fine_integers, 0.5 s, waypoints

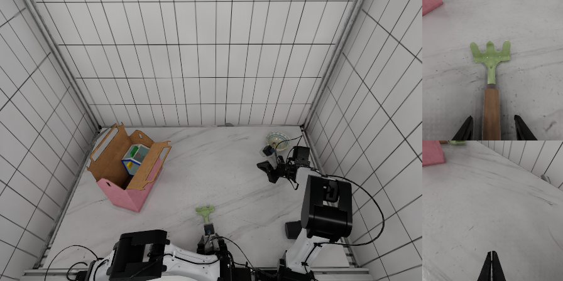R 410 -266 108, 54 68 -50, 79 -61 3, 0. L 134 -54 37, 82 13 -56, 17 -98 3, 45. Camera -130 -64 898, 66 1 -75, 0 -100 -1
40997,-26627,10762,-21488,-10796,-12607,0,13441,-5360,3728,-27116,-2587,-14456,4521

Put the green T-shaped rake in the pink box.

40995,-26616,10748,-21486,-10775,-12601,0,14625,-4414,1170,-26354,-2033,-14714,4578
